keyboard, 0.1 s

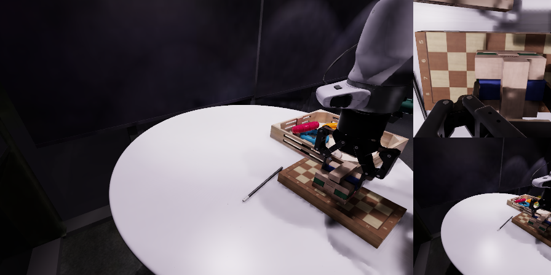R 296 313 352, 1 100 -1, 55 -1 -83, 74. Camera 387, -2 49 87, 100 4 0

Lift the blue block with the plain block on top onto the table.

> a6 r6 s9 x25
